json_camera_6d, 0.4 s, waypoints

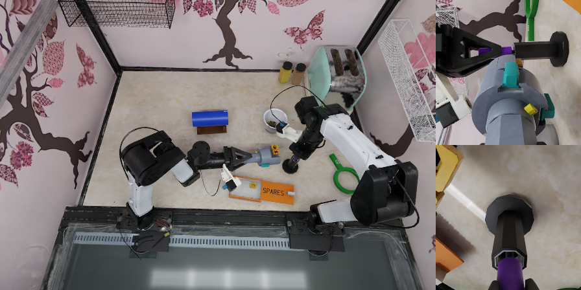R 293 35 826, 2 47 88, 72 -62 32, 18. L 106 48 834, 99 -7 12, -8 46 89, 34. Camera 875, -2 -46 -89
{"right": {"position": [0.293, 0.035, 0.826], "rotation": [-0.696, -0.628, 0.348, 0.718, -0.620, 0.317], "gripper": 0.018}, "left": {"position": [0.106, 0.048, 0.834], "rotation": [0.121, 0.887, -0.445, -0.076, 0.455, 0.887], "gripper": 0.034}}

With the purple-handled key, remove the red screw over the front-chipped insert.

{"right": {"position": [0.293, 0.032, 0.819], "rotation": [-0.696, -0.630, 0.344, 0.717, -0.622, 0.314], "gripper": 0.000}, "left": {"position": [0.106, 0.045, 0.830], "rotation": [0.115, 0.894, -0.434, -0.063, 0.442, 0.895], "gripper": 0.000}}
